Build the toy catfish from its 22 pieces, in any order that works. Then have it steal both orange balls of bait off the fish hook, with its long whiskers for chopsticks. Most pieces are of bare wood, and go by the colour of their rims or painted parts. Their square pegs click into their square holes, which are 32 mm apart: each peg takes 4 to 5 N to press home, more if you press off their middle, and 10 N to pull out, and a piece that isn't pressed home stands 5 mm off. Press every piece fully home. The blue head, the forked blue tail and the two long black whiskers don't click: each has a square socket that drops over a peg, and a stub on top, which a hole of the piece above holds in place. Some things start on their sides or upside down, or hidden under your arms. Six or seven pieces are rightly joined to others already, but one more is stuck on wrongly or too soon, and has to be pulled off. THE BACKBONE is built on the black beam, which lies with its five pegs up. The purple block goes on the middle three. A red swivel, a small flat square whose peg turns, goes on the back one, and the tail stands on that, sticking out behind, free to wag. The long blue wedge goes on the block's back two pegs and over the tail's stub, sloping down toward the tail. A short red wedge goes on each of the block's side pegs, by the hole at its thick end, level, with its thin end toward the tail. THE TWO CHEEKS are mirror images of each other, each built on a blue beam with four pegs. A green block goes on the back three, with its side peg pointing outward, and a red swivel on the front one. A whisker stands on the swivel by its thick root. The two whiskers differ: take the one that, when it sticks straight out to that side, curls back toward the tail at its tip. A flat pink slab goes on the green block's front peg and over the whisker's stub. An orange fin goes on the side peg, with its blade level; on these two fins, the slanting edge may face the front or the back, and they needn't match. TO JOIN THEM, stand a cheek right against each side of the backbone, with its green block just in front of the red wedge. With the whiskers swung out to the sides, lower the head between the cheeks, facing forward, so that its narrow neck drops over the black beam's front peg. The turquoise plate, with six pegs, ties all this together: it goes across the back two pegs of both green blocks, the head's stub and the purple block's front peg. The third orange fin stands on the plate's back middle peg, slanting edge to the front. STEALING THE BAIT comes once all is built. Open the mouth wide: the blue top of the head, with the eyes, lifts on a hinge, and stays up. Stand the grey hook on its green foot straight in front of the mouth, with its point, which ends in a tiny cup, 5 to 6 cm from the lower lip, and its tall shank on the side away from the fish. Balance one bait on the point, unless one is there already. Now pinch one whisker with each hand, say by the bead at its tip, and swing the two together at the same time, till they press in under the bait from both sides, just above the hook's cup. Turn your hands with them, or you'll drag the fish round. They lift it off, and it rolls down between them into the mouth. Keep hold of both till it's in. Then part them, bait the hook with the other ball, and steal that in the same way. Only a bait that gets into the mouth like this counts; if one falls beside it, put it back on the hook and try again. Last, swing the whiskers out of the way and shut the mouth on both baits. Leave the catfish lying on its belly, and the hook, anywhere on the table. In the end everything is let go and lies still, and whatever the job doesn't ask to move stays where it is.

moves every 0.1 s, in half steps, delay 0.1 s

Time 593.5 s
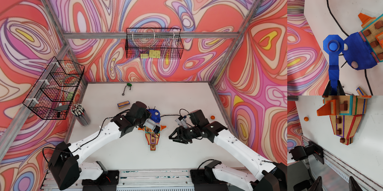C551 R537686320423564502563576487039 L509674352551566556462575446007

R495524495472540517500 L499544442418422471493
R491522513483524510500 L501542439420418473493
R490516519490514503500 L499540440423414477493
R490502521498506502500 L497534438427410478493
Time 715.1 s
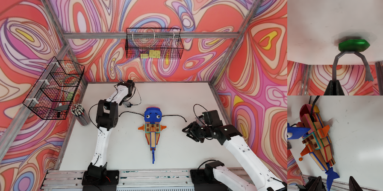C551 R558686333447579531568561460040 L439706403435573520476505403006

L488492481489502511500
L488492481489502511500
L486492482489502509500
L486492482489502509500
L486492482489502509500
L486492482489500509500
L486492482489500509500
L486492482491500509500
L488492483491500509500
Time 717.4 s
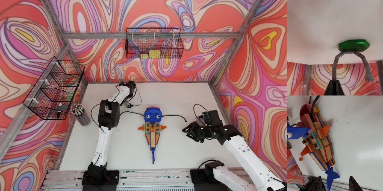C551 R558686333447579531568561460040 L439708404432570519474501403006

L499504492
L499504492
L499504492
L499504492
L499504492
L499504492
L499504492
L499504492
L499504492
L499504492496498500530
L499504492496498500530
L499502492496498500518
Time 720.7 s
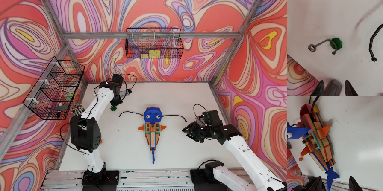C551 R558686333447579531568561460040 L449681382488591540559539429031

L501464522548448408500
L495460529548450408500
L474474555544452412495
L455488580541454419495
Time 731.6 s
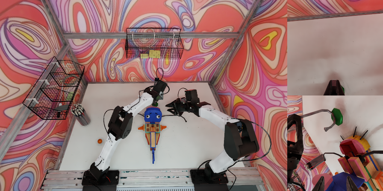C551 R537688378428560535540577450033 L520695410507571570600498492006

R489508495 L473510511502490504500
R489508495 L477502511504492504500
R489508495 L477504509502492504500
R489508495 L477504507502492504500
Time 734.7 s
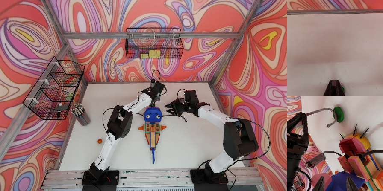C551 R536689377427559534539577450033 L515699411502571570600498499006

L496508502
L496504500
L496504498
L494504497
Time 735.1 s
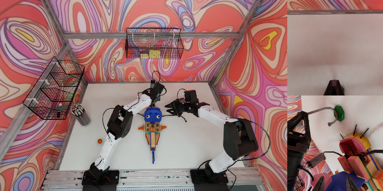C551 R536689377427559534539577450033 L515700412502570571600497499006

L494504497
L496504496
L496506496
L494506497
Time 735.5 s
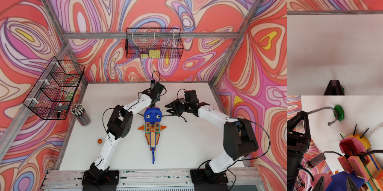C551 R536689377427559534539577450033 L515700412502570571600497500005

L494504497
L496504496
L496504496
L494504497
L494504497
L496504496
L496496496
L496486496
L496486496
L496488496
L498488496
L498488496
L498488496
L498488496
L498488496
L498488496
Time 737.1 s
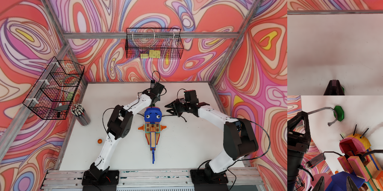C551 R536690377427559534539577450033 L515700412502570571600498500005

L498488498
L500488500
L500486502
L502486504
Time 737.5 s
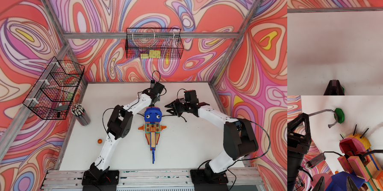C551 R536690377427559534539577450033 L514700411501572570600499500005

L502486504
L502486504502500496515
L503486506502500496515
L502488504502500498510
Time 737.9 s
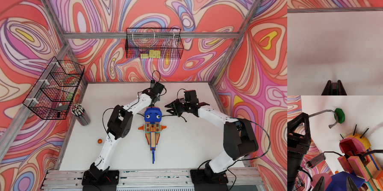C551 R536690377427559534539577450033 L515699412501571570600499500019

L502494502
hold
hold
L498472482502502498500
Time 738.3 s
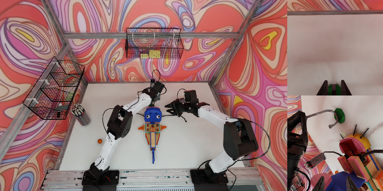C551 R536690377427559534539577450033 L514698411501571570600498500019

L496446466
L479420442498504500500
L465398426495506505500
L429404406482510514500
L403426391471516524500
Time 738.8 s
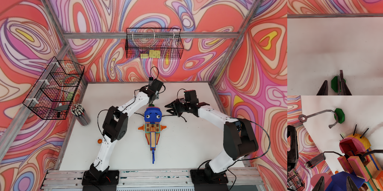C551 R536690377427559534539577450033 L509683405501571571600498500019

L378474373457522531508
L360508367448522534508
L355528364441522533509
L361530361441522529505
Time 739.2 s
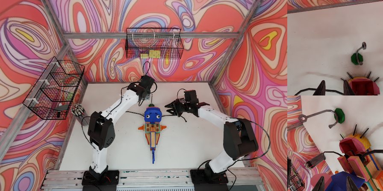C551 R536690377427559534539577450033 L489676388495582557599511493029

L366528355440522523508
L368524352440520519506
L370520352439516511508
L370520352438510507505
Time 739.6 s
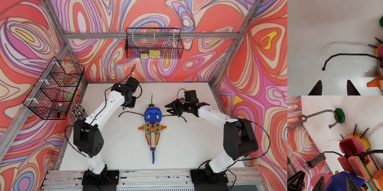C551 R536690377427559534539577450033 L466676370488593535597518485038

L372524350438504501508
L375524347437498495505
L384542352438492489506
L392560356442486483500
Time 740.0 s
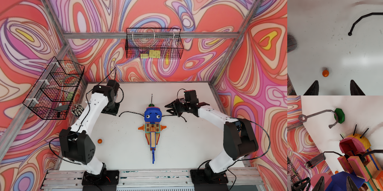C551 R536690377427559534539577450033 L440679350487599506599514490048

L417600377451484480500
L438628401461484476500
L466638432471490477500
L481634458482492480500
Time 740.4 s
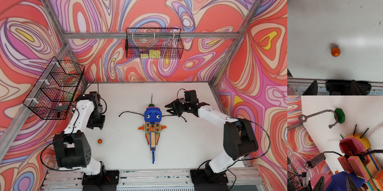C551 R536690377427559534539577450033 L427695334494599484600506501048

L498610480492498485500
L507590487497502488500
L511554495499504490500
L513530494499502492500
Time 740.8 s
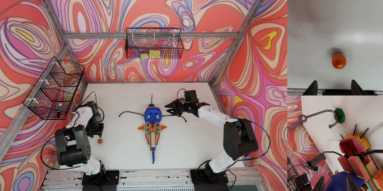C551 R536690377427559534539577450033 L426708332497598482600503502048

L513520490497502492500
L514516482493502491500
L516516478491502491500
L515514476491502491500
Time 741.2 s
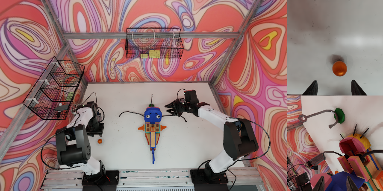C551 R536690377427559534539577450033 L425709334497599485600504502048

L515514476491502491500
L515514476489502491500
L515514474489502491500
L515514474489500491500
L515514474489500491500
L515514474489502491500
L515514474489502491500
L517530472489502491500
L517542470489502489500
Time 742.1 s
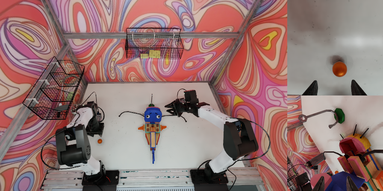C551 R536690377427559534539577450033 L425709334497599485600504502048

L519544470489502489500
L517542474491502489500
L515538476493500491500
L515538476491500491500
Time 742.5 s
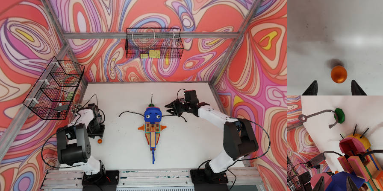C551 R536690377427559534539577450033 L426714332497599485600503502048

L515536474491500491500
L515530476491500491500
L515530474491502491500
L515530474491502491500
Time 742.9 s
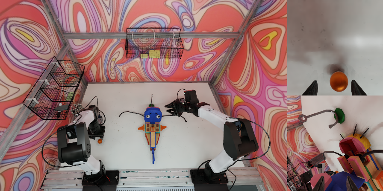C551 R536690377427559534539577450033 L426716332497599485600503502048

L515532472491500491500
L515526472489500491500
L515520474491500491500
L515516474489500491500
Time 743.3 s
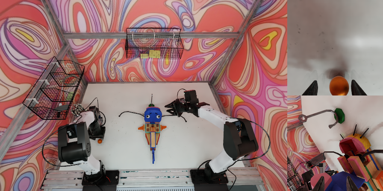C551 R536690377427559534539577450033 L426719332497599485600503502048

L515514472489502491500
L515514472489502491500
L515514472489500491500
L517514472489500491500
L515514472489500491500
L515514472489502491500
L515514472489502491500
L515514472489500491500
L517514472489500491500
L517514472489500491500
L517514470489500491500
L517514470489502491500
L517514470489502491500
L517514470489502491500
L517514472489500491500
L517514472489500491500
L513510476491500493500
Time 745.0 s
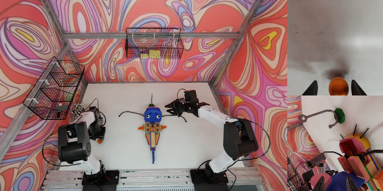C551 R536690377427559533539577450032 L426719331498599484600502502048

L512508479491500493500
L512508479491500493500
L512508479491500493500
L512508479491500493500
L512508479491502493500
L510508481491502495500
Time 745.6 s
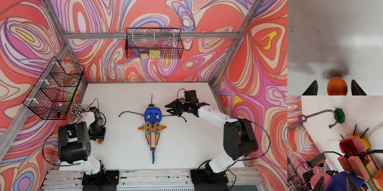C551 R536690377427559533539577450032 L427720331500599483600501502048

L506504485494500497500
L505502487
L505502487
L505502487
L505502489
L505500489
L503500492
L503500492
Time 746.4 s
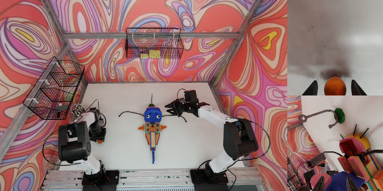C551 R536690377427559533539577450032 L427720330500598482600500502048

L503500492
L503500492
L503500492
L503500492
L503500494
L502500496
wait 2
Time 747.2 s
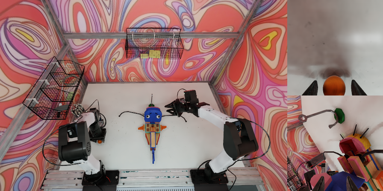C551 R536690377427559533539577450032 L428720329501598481600500502049

hold
L500500500500500500495
L500500500500500500495
L500500500500500500494
L500500500500500500494
L500500500500500500494
